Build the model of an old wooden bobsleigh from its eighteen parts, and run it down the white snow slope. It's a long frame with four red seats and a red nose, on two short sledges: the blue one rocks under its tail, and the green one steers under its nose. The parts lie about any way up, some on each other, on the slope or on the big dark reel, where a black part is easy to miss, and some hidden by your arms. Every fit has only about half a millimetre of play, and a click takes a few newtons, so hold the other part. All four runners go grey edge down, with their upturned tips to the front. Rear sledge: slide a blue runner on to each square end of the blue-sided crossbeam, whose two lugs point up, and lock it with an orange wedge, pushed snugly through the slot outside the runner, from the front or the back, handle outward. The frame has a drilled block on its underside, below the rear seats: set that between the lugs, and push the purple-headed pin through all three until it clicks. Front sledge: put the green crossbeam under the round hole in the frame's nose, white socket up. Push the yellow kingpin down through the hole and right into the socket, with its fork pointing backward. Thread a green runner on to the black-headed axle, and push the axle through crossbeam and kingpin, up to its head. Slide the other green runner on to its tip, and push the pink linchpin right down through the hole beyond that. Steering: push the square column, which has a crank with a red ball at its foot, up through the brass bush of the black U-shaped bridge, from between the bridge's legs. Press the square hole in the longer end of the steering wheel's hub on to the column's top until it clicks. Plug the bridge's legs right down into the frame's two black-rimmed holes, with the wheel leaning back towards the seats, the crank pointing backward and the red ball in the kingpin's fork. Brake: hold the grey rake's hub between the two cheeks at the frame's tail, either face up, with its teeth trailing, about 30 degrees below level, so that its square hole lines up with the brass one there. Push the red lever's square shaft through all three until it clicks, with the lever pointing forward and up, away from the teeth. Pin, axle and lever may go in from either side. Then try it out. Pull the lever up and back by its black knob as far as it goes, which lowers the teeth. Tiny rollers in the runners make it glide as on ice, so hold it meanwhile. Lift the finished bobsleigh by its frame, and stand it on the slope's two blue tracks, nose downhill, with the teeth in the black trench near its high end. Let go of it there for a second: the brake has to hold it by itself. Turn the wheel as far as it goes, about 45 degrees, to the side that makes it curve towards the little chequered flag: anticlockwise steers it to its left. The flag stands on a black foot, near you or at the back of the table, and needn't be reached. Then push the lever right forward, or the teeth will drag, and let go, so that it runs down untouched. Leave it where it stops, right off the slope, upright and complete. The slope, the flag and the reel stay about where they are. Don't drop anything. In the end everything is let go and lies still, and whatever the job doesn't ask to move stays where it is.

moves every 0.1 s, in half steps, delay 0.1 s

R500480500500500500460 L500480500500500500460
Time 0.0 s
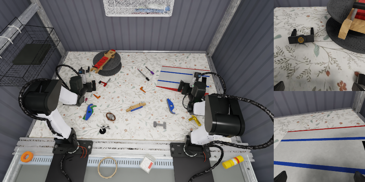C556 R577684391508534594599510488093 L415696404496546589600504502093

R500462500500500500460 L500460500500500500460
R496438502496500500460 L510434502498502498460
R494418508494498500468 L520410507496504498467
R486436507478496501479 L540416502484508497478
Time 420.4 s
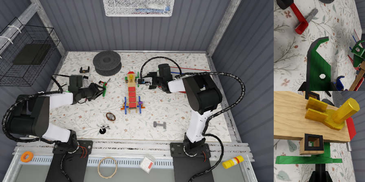C556 R504686400426546550503428570013 L447691382562558553557420521032

L553446556489496444490
L552448552487498445490
L552448550488500447490
L550452544486502447490
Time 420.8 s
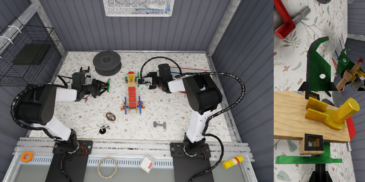C556 R504686400426546550503428570013 L452690388570549552538413532032

L550454542484504449490
L550458536484506453490
L551460532486508457490
L549462524490508464490
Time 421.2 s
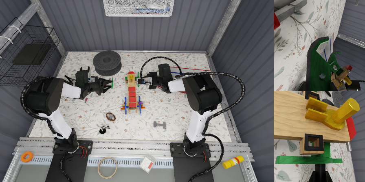C556 R504686400426546550503428570013 L458689393578539549517412544032

L545462518495508472490
L537462514499506478490
L533464515501506482490
L529470513503506488490
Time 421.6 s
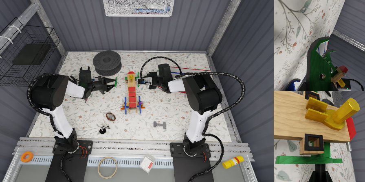C556 R504686400426546550503428570013 L464688395583532545505415552032

L529472511506506490490
L529474511508506492490
L525476511508504494490
L517476513508502496490
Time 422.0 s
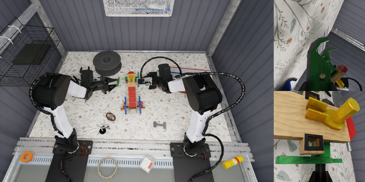C556 R504686400426546550503428570013 L467688394585530544503415553032

L511476516508502496490
L507476518508500498490
L507476516508500498490
L505478516508500498490
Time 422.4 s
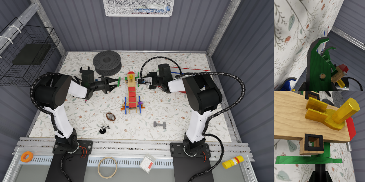C556 R504686400426546550503428570013 L468687394585530543503415553032

L505482512508502498490
L502488508
L502494504
hold
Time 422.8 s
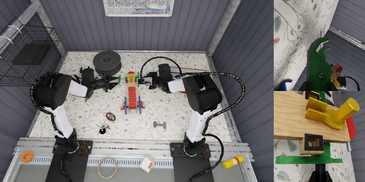C556 R504686400426546550503428570013 L469685396585527544502413550032

hold
hold
hold
hold
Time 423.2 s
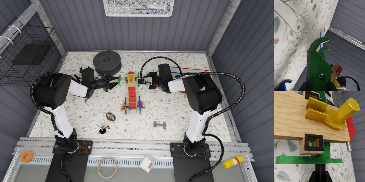C556 R504686400426546550503428570013 L469685396585527544502413550032

hold
L502498500500500502490
L504498502502498502490
L506500502
L508502500
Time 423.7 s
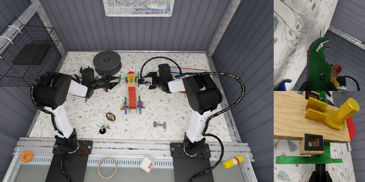C556 R504686400426546550503428570013 L469685396586527544502413550032

L508502502
L506502504500494502490
L502502506500494502490
L498502506500494502490
